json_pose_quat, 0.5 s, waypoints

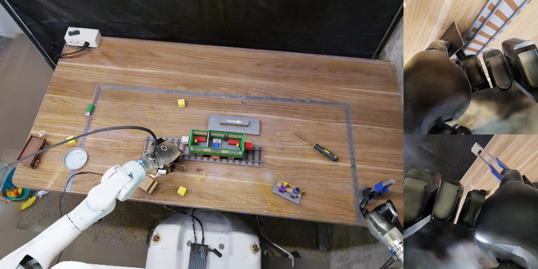R 342 -546 122, 85 -31 -43, -32 -95 4, 39, tips 33 -133 245, 35 -183 245, 32 -137 144, 51 -142 133, 63 -144 118. L 430 133 50, 7 -8 -99, 97 -22 9, 7, tips -37 156 230, -38 171 229, -17 148 143, 1 156 132, 19 161 122. Camera 32 1 1135, 43 4 -90, 9 -100 0
{"right": {"position": [0.342, -0.546, 0.122], "rotation": [0.103, 0.836, -0.128, 0.523], "gripper": 0.039, "thumb": [0.033, -0.133, 0.245], "index": [0.035, -0.183, 0.245], "middle": [0.032, -0.137, 0.144], "ring": [0.051, -0.142, 0.133], "little": [0.063, -0.144, 0.118]}, "left": {"position": [0.430, 0.133, 0.050], "rotation": [0.055, 0.781, 0.623, 0.004], "gripper": 0.007, "thumb": [-0.037, 0.156, 0.230], "index": [-0.038, 0.171, 0.229], "middle": [-0.017, 0.148, 0.143], "ring": [0.001, 0.156, 0.132], "little": [0.019, 0.161, 0.122]}}

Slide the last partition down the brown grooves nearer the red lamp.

{"right": {"gripper": 0.042, "index": [0.036, -0.182, 0.245]}, "left": {"position": [0.429, 0.125, 0.053], "rotation": [-0.038, 0.773, 0.622, 0.117], "gripper": 0.006}}
